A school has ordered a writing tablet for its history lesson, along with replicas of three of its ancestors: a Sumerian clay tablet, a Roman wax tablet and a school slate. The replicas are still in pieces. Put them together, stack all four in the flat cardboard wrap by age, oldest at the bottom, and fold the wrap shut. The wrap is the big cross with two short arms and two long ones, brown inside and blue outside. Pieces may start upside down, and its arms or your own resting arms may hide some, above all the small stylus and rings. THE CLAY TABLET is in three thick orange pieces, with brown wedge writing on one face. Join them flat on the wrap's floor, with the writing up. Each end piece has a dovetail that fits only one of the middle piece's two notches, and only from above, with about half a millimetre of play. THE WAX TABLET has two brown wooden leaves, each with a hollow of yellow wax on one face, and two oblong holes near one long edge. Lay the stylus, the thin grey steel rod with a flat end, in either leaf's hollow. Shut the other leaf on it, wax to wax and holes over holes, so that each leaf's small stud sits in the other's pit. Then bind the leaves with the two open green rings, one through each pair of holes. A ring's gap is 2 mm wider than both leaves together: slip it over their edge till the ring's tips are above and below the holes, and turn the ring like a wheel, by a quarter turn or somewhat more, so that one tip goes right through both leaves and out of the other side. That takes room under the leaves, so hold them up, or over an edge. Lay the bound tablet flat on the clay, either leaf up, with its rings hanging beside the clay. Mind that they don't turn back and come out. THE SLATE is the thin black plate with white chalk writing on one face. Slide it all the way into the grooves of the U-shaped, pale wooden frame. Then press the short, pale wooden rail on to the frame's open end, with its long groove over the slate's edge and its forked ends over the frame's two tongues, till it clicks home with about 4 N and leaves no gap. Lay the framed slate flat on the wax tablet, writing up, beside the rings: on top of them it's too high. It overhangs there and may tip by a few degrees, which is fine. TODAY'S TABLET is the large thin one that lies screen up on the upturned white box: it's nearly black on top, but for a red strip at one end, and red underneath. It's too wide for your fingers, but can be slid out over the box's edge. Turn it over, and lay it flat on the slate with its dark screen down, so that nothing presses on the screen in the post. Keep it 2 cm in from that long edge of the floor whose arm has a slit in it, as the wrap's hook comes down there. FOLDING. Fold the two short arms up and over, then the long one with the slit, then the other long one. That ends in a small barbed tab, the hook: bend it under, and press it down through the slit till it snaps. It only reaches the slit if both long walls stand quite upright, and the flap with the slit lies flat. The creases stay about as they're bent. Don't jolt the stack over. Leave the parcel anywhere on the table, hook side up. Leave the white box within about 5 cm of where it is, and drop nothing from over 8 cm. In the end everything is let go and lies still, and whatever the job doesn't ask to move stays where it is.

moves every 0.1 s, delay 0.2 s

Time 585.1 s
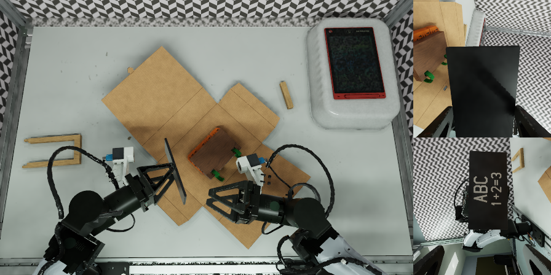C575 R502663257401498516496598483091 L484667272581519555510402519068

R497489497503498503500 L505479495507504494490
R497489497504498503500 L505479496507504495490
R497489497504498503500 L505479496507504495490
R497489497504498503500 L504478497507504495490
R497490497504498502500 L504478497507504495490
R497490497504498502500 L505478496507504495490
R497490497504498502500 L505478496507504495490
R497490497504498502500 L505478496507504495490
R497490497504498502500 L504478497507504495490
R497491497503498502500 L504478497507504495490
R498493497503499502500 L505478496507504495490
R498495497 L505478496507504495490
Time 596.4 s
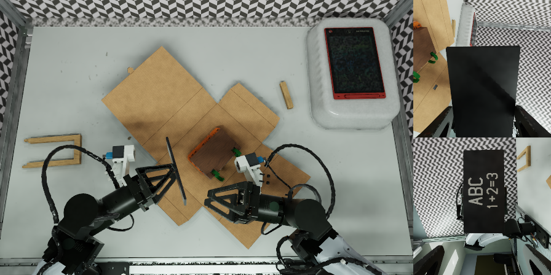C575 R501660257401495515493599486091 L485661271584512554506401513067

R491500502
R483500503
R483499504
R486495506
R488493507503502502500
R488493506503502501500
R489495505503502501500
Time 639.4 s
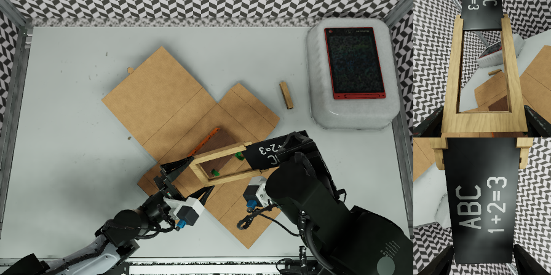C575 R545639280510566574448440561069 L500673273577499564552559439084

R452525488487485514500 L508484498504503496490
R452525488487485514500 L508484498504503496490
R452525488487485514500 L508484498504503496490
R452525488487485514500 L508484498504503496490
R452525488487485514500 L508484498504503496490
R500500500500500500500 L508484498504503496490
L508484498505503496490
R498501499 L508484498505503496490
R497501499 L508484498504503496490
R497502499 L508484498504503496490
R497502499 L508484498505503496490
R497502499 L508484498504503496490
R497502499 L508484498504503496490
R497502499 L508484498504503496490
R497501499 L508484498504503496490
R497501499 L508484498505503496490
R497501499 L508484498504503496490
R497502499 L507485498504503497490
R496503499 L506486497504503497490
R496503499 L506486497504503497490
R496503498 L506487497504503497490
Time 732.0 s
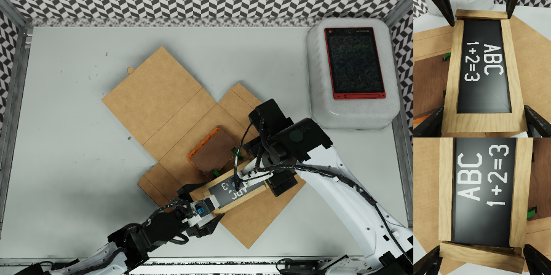C575 R537690276492599493447502585092 L508698259577543547549508413084

R503488501504496497500 L497500506498495499490
R502486501504496497500 L496501506498495499490
R502482501504497497500 L496501506498495499490
R501480501504497497500 L495502506498495500490
R507481505503498501500 L495503506497495500490
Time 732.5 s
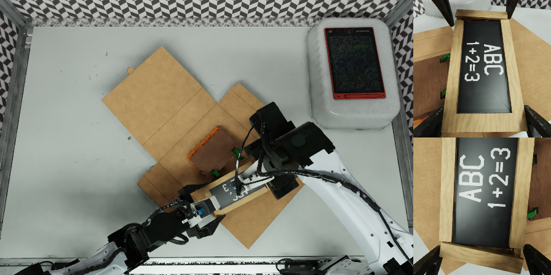C575 R537689275492600494446501584092 L508697258578542546548507413084

R513484509501500504500 L494505506497495501490
R518485513500501507500 L493507505496495502490
R521486515500501508500 L493508505496495503490
R519488514502499504500 L492510505496495503490
R519494515504497501484 L490512504496495504490
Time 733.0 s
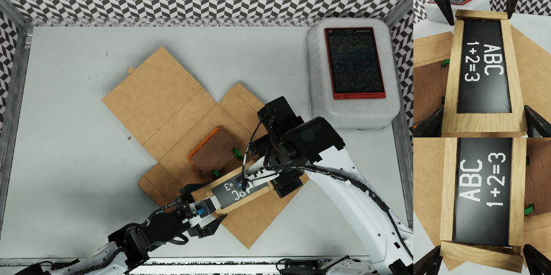C575 R538685275483598489450501587092 L510695259579539547548506413084

R519497516505497499484 L489513504496495504490
R520500518506497499491 L490514503496495505490
R520501517506497497492 L490515502496495505490
R520504517507497495466 L489515502496495505490
R520508517507497494466 L489516501496495505490
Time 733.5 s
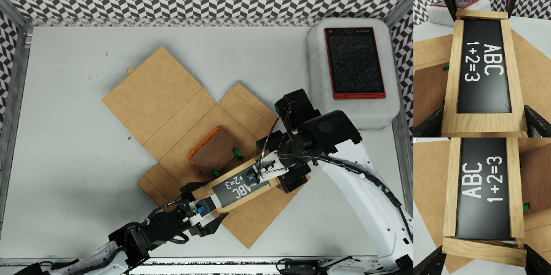C575 R539684276475596486451500587085 L510694260579538547549506413084

R521511518507497493466 L489516501496495505490
R522513519507497493490 L489516501496495505490
R521512519507497493490 L489515502496495505490
R521511519508497492490 L489514502496495504490
R521509519508497492490 L490513502496495504490
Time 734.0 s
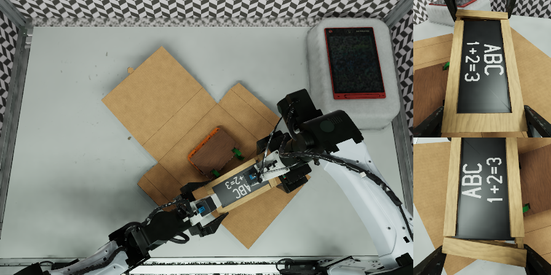C575 R539685276473595486451499587085 L510695260579539547549506413084

R522508518508497492490 L490512502497495504490
R522508519508497492490 L490512502497495503490
R522508518508497491490 L490512502497495503490
R522507518508497491490 L490512502497495503490
R522507518508497491490 L490512502497495503490
R522507518508497491490 L490512502497495503490
R522507518508497491490 L490511502496496503490
R522507518508498491490 L491511501496496503490
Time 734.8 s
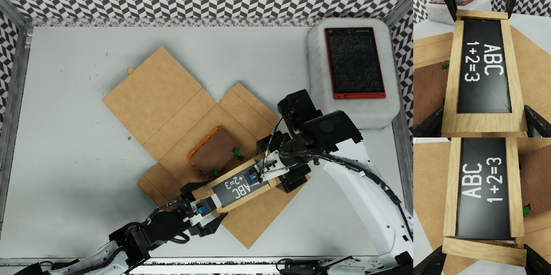C575 R539686276473595486451499587085 L510695260579540547549506413084

R522507517507498491490 L491511501496496503490
R522507517507498491490 L491511501496497503490
R523507517507498491490 L491511501496497503490
R523506516507498490490 L492511501496497503490
R523506516507498490490 L492511501496497503490
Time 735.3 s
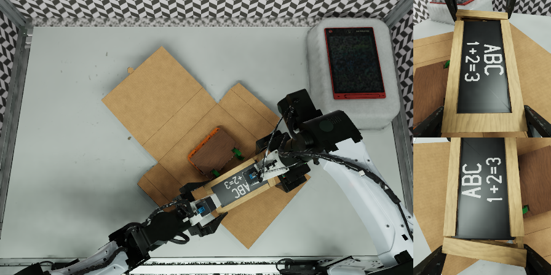C575 R539686276472595486451498587085 L509695260578540548550507413084

R523506516507498490490 L492511501496497503490
R523506516508498490490 L492511501496497503490
R523506516507498490490 L492511501496497503490
R523506516507498490490 L492511501496497503490
R523506516507498490490 L492511501496497503490
R500500500500500500490 L492511501496497503490
L492511501496497503490
R502501501 L492511501496497503490
R503500501 L493510501496497503490
R503500501 L493510501497497503490
R503500501 L493509501497497503490
R503500501 L493509501497497503490
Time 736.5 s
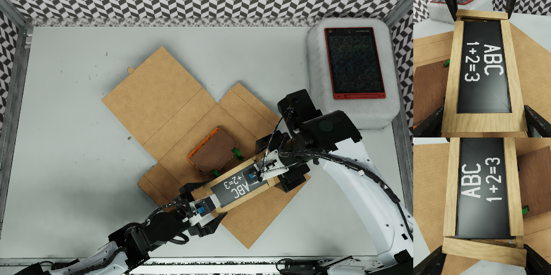C575 R539686276471595486451498587085 L509695260578540548550506414084

R503500501 L494509501497497503490
R503500501 L494509501497497503490
R503500501 L494509501497497503490
R503500501 L494509501497497503490
R503500501 L494509501497497503490
R503500501 L494509501497497503490
R503500501 L494509501497498503490
R503500501 L494509501497498503490
R504500501 L494509501497498503490
R504500501 L494509501497498503490
R503500501 L495509501497498503490
R503500501 L495509502497498503490
R504500501 L495508502497498503490
R504500501 L495507502498498502490
R504500501 L495507502498498502490
R504500501 L495507502498498502490
R504500501 L495508502497498503490
R503500501 L495509502497498503490
R501499500500499500490 L496507501498498502490
R500499500 L496507501498498502490
L496507502498498502490
L495507502498498502490
L495507502498498502490
L496507502498498502490
L496507502498498502490
L496507502498498502490
L496507502498498502490
L496507502498498502490
L496507502498498502490
L496507502498498502490
L497506501498498502490
L497506500498499502490
L497506501498499502490
L497506501498499502490
L497506500498499502490
L497507500498499502490
L497507500498499503490
L497507500498499503490
L497507500498499503490
L497507500498499503490
L497507500498499503490
R505501503502499498490 L497507500498499503490
R510502506503499496490 L497507500498499503490
R513503508504499494490 L497507500498499503490
R513503508504499494490 L497507500498499503490
R515504509505498493490 L497507500498499503490
R518504511506498492490 L497507500498499503490
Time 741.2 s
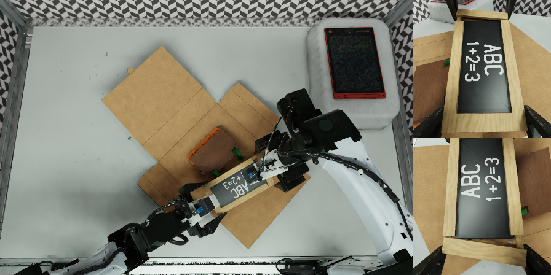C575 R538686277471594485451498587085 L509695260578539549551506414084

R520505512506498491490 L496507500498499503490
R523506514507498490490 L496507500498499503490
R525506515508498489490 L497508500498499503490
R525506515508498489490 L497508499498499503490
R525506515508498489490 L497508499498499503490
R525506515508498489490 L496508499498499502490
R525506515507498489490 L496508500497499502490
R525506514507498489490 L496508499497499502490
R525506514507498489490 L496508499497499502490
R525507514507498489490 L496508499497500503490
R525507514507498489490 L496508499497499503490
R525507514507498489490 L496508499497499503490
R524507514507498489490 L496508499497499502490
R524507514507498489490 L496508499497499502490
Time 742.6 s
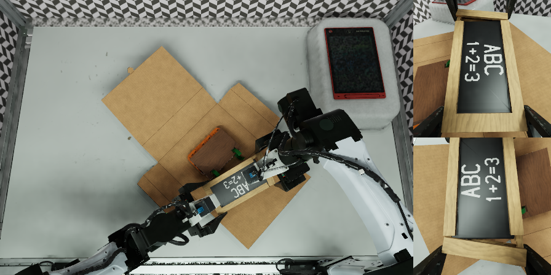C575 R538686277471594486451498587085 L509695260578539549551506414084

R524507514507498489490 L496508499497499502490
R524507514507498489490 L496508499497499502490
R524507514507498489490 L496509499497499502490
R500500500500500500490 L496508499497499502490
L496508499497499502490
L496508499497499502490
L496508499497499502490
L496508499497499502490
L496509499497499503490
L496509499497499503490
L496508499497499502490
L496508499497500502490
L496508499497499502490
L496508499497499503490
L496509499497500503490
L496509499497500503490
L496508499497500502490
L496508499497499503490
L496508499497500503490
L496509499497499503490
L496509499497500503490
L496508499497500502490
L496508499497500503490
L496508499497500503490
R507502504502500497490 L496509499497500503490
R519506511506499491490 L496509499497500503490
R525507515507498489490 L496509499497500503490
R525507514507498489490 L496509499497500503490
R524507514507498489490 L496509499497500503490
R523507514507498489490 L496509499497499502490
R523507514507499489490 L496509499497499502490
R523507514507499489490 L495509499497499502490
R523507514507499489490 L495509499497499502490
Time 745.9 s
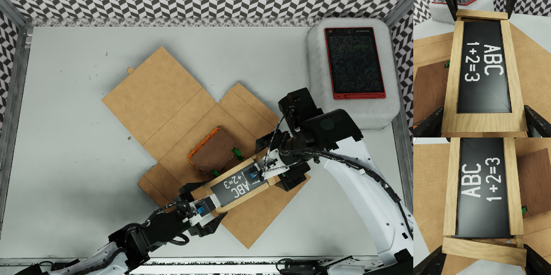C575 R539686277470594486450498587085 L509695260578539549551507414084

R523507514507499489490 L496509499497499502490
R523507514507500489490 L495509499497499502490
R522507514507500489490 L495509499497499502490
R522507514507500489490 L495509499497499502490
R522507514507500489490 L495509499496499502490
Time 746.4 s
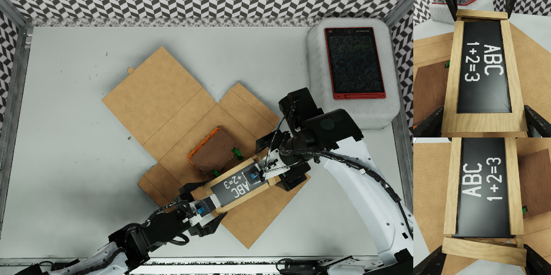C575 R539686277471594485449497586085 L509695260578539549551507414084

R522507514507500489490 L495509499496499502490
R522507514507501489490 L496509499496499502490
R522507514507501489490 L496509499496499502490
R500500500500500500490 L496509499496499502490
L496508499496499501490
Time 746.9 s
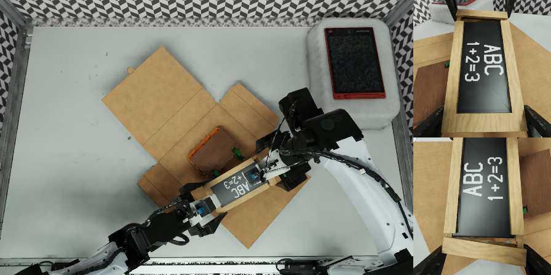C575 R539686277471595485448497585085 L509695260578539549550508414084

L496508499496499501490
L496508499496499501490
L496508499496498502490
L496508499496498502490
R501500502 L496508500496498502490
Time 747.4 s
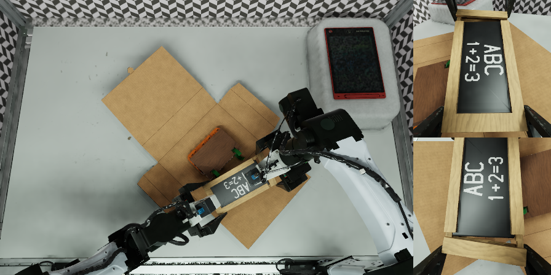C575 R539686277471595485447497585085 L509695260578539549550507414084

L495508500496498502490
L496508500496498502490
L496508499496498502490
L496508500496498502490
L496508500496498502490
L496508500496498502490
L496508500496498502490
L496508500496498502490
L496508500496498502490
L496508499496498502490
L496508500496498502490
L496508500496498502490
L496508500496498502490
L496508500496498502490
L496508500496498502490
R501500501 L496508500496498502490
R500500501 L496508500496498502490
R500500500500500500490 L496508500496498502490
L496508500496498502490
L496508500496498502490
L496508500496498502490
L496508500496498502490
L496508500496498502490
L496508500496498502490
L496508499496499502490
L496508500496498502490
L496508500496498502490
L496508499496498502490
L496508500496498502490
L496508500496498502490
L496508500496499502490
L496508499496498502490
R502502505502501497490 L496508500496498502490
R503505511504501494490 L496508500496498502490
R506507516505501492490 L496508500496498502490
R509509521507502489490 L496508500496499502490
R502509509502504493490 L499500502
R492515486492504496490 L512474511509500493490
R486518474487504499490 L517464514513501489490
R483518470485504501490 L518463514514501490490
R480518467484504502490 L517463515514501490490
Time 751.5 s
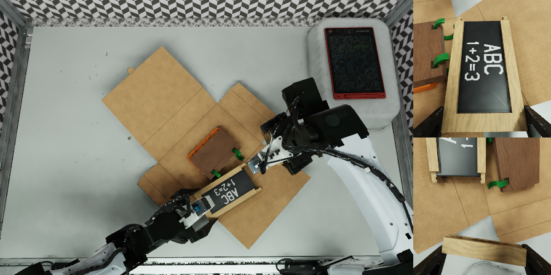C575 R544684290482598506445485582085 L503707255571555543552499415084

R480519465483505502490 L518463514514501490490
R481520464482505503490 L519460516515501488490
R482520463481505504490 L521456516516502487490
R483519462480505504490 L522452518517502486490
R482518461480504505490 L524448517518502485490
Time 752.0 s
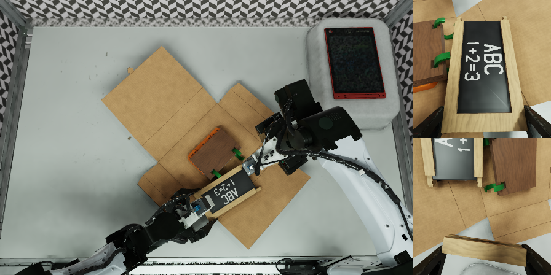C575 R541685290482598507444484582085 L503707255571555543552499415084

R482517461480504505490 L524449517518502485490
R483517462480504505490 L524449517518502485490
R484517463481505504490 L524449518518502485490
R485517463481505504490 L524449518518502485490
R485517463481505504490 L524449518518502485490
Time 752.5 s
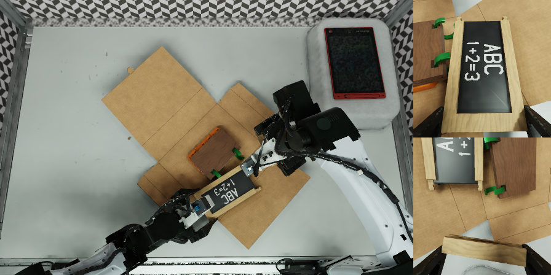C575 R540685289481598506444484582085 L503707255571555543552499415084

R486517464481504504490 L524449517518502485490
R486516464481504504490 L524449517518502485490
R486516464481504504490 L523450517517502485490
R486516464481504504490 L522452517516501486490
R486516464481504504490 L522453516516501486490
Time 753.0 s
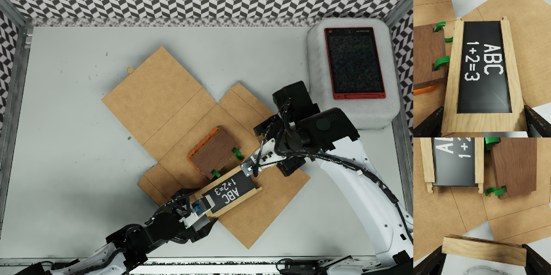C575 R540685289481598506444484582085 L504706256572554544552499415084

R489516467482505503490 L519459515515501488490
R494514473485506501490 L515465516513500490490
R500508482489506500490 L512470515512500492490
R502504488493506499490 L510475512511501494490
R504503490494506498490 L508479511510500495490
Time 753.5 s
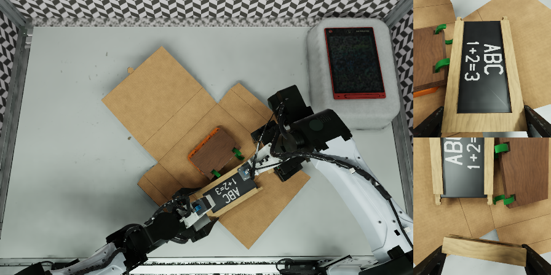C575 R539688285481598499445490583085 L504705256572553544552499415084

R505503491495506498490 L507481511510500496490
R504503491495505498490 L509479511511501495490
R502503489494505499490 L509478512511501495490
R500503489494505500490 L509478512511501494490
R499502489494505501490 L509478512511501494490
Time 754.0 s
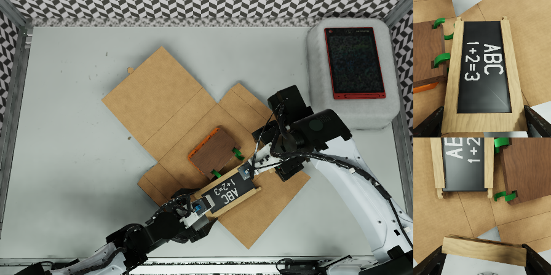C575 R540688285484599500446491584085 L503707256571556543552499415084

R499502488494504501490 L510477512511501494490
R499502488494504501490 L510477512511501494490
R499502488494504501490 L510477511511501494490
R500501489493504502490 L511475512512501493490
R502501489493504503490 L513472513512501492490
R502500489492504503490 L513470513513501492490
R502499489492503503490 L515467514513501491490
R501498488491502504490 L516465514514501490490
R500498489491502505490 L517463515514501489490
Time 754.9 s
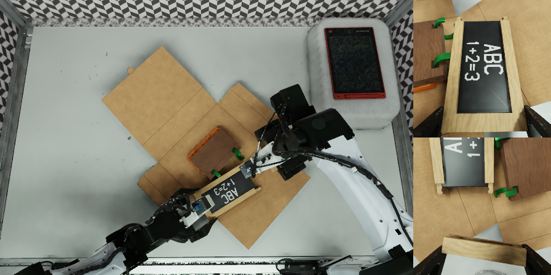C575 R542688286484599500447491584085 L503707256571556543552499415084

R498498490492502505490 L517463515514501489490
R496498490493502504490 L517463515514501489490
R494498489493502504490 L517463515514501489490
R494498489493503504490 L517463515514501489490
R494498489493503504490 L516464514513501489490
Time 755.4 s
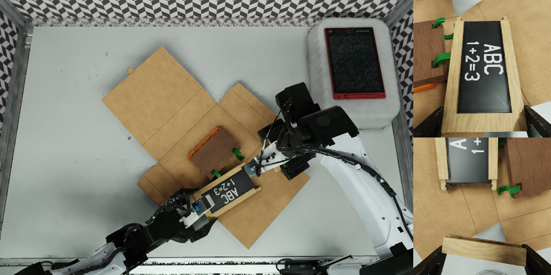C575 R543688286484599498447492584085 L503707256571555543552500415084

R495499490493503503490 L515467513512500490490
R495499490494503503490 L511473510509499491490
R495499490494503503490 L508478508507499492490
R495498490494503503490 L508480507506499493490
R495498490494503503490 L508480507506499493490
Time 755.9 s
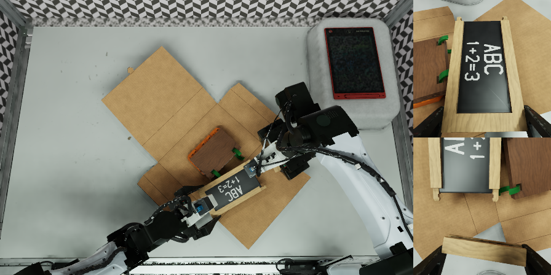C575 R543688286483599498447493584085 L505703258574550545551503414084

R495498490494503503490 L507481507506499493490
R495499490494503503490 L507481507506499493490
R495499490494503503490 L508481506505499493490
R495499491494503503490 L507481506505499493490
R495499492495503503490 L507481506505499493490
R496499492495503503490 L507481506505499493490
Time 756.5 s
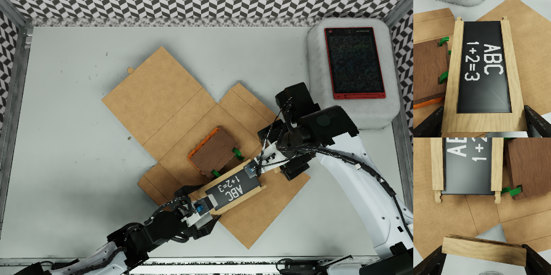C575 R543688285483598497447493584085 L506703258574550545551504414084

R496499493495503502490 L507481506505499493490
R496499493495503502490 L507481506505499493490
R496499493496503502490 L507482506505500493490
R496499493496503502490 L506485505504500494490
R496499493496503502490 L504489503503500496490
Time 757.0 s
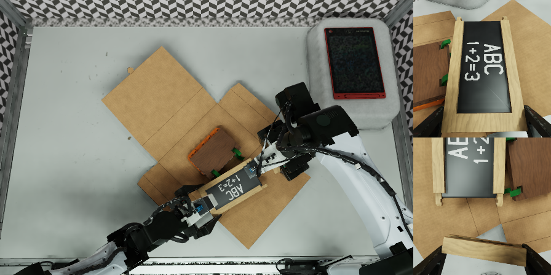C575 R543688285483598496447494584085 L506701259575547547551504414084

R496499493496503502490 L503493502
R496499493496503502490 L502495501
R497499493496503502490 L502495501
R497499494496502502490 L501496501
R498500495497502502490 L501496501
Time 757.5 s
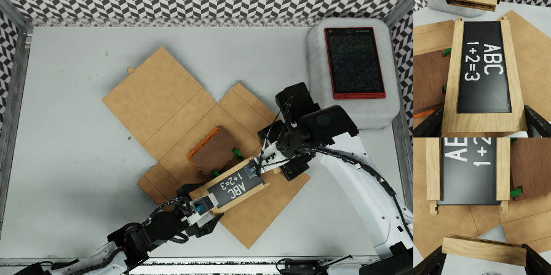C575 R542688284482598496448494585085 L507699259576545548551504414084

R498500496497501501490 L502496501
R498500497 L502496501
R498500497 L501496501
R498500498 L501496501
R498500498 L502496501
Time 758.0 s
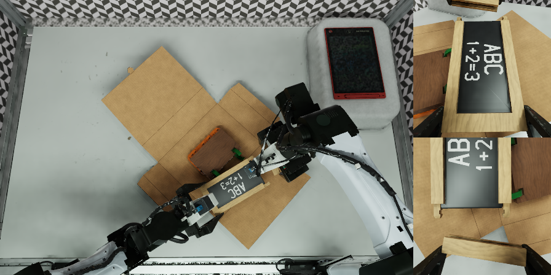C575 R542688284482598494448495585085 L507699259576545548551504414084

R499500498 L502496501
R498500498 L502496501
R498500498 L502496501
R498500498 L501496501
R499500498 L501497500
R499500498 L501497500
R499500498 L501498500
R498500498
R499500498
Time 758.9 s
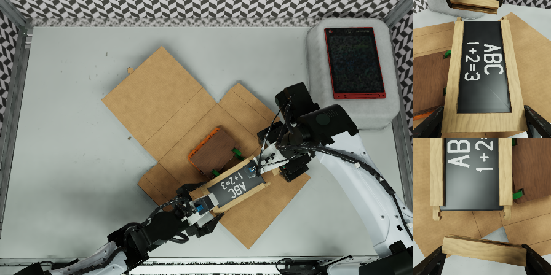C575 R542688283481598493448496586085 L507698259576543548551505414084

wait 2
R502499498497500501490
R506498497495500502490
R509497497493500502490
R512496496493500502490
R508497495494499502490
R505498494496498501490
R499500494497497501490
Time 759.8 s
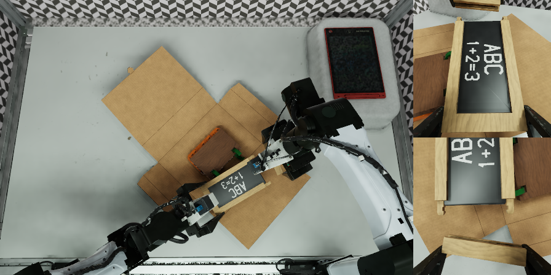C575 R545687284479597488450500587085 L507698259576543548551505414084

R496501494498496501490
R494502494498496500490
R494502494499496500490
R493503494498495500490
R493503494498495500490
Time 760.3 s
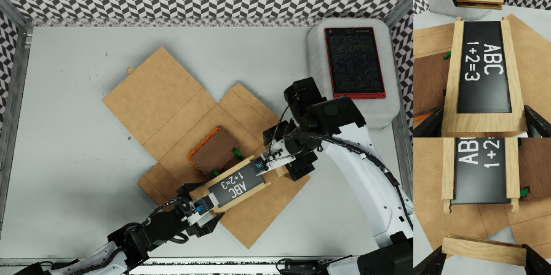C575 R544687282479597486449502586085 L507698259576543548551505414084

R493504494498495500490
R492503494499495500490
R492502494499495500490
R492502494499495500490
R495502495499497500490
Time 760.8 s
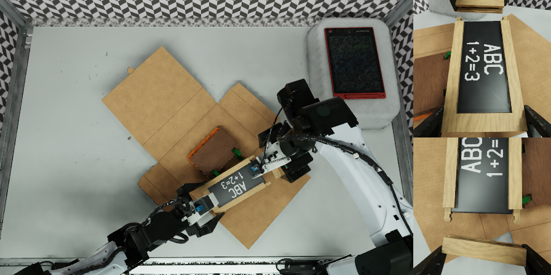C575 R542688281480597484446503584085 L507698259576543548551505414084

R497502496499497500490
R498502497
R498502497
R499502497
R498502497
R498502497
R498502497
R498502497
R499502497
R499502497
R500501498
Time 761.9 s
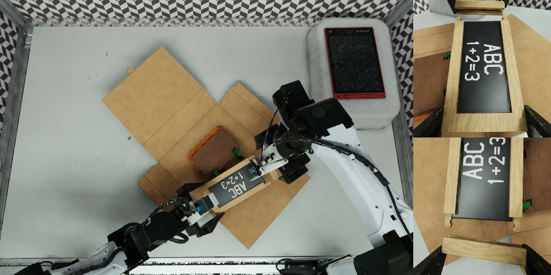C575 R541688280480597483444503583085 L507698259576543548551505414084

R500501498
R500501498
R500501498
R500501498
R500501498
R500501498
R500501498
R500501498
hold
R499502498
R498502497499498500490
R497503497
R497503497499497500490
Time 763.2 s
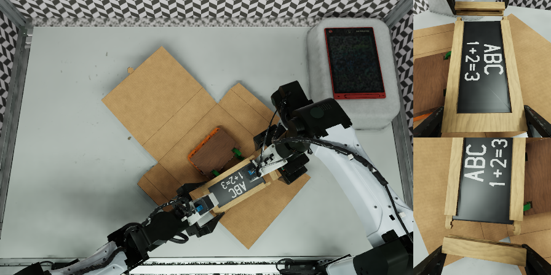C575 R540688280480597483442503582085 L507698259576543548551505414084

R498502497
R500502498
hold
hold
hold
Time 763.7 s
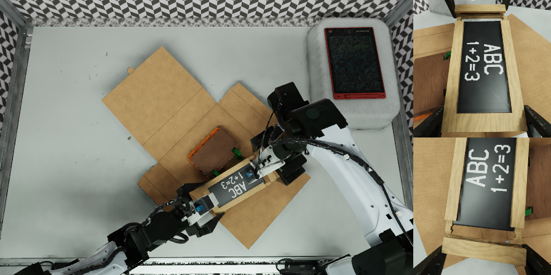C575 R539689279481596482440503580085 L507698259576543548551505414084

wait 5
R500500500
R499501500
R498501499499500500490
R496501499
R495501499
